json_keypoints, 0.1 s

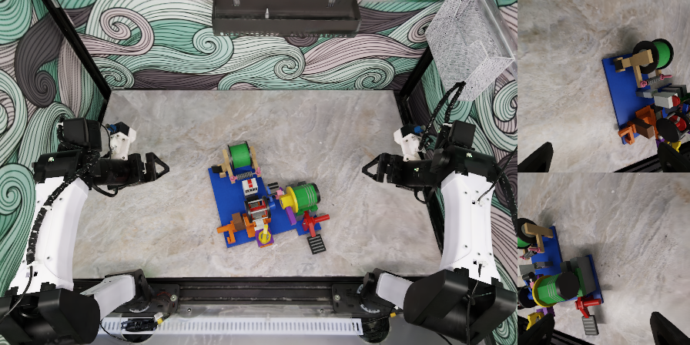R 272 -307 223, 43 41 -80, 1 -89 -45, 83. L 270 265 222, 42 -41 -81, 0 -89 45, 92. Camera -90 0 890, 48 -1 -88, 0 -100 1
{"right": {"points": [219.9, -356.0, 319.7, 271.3, -261.2, 246.2, 272.0, -352.8, 200.0]}, "left": {"points": [220.0, 314.5, 319.4, 270.3, 214.8, 247.9, 270.7, 315.0, 196.9]}}

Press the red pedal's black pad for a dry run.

{"right": {"points": [219.8, -356.0, 319.6, 271.3, -256.4, 248.6, 271.9, -357.7, 197.6]}, "left": {"points": [220.0, 314.5, 319.3, 270.4, 214.5, 248.0, 270.8, 315.8, 196.6]}}
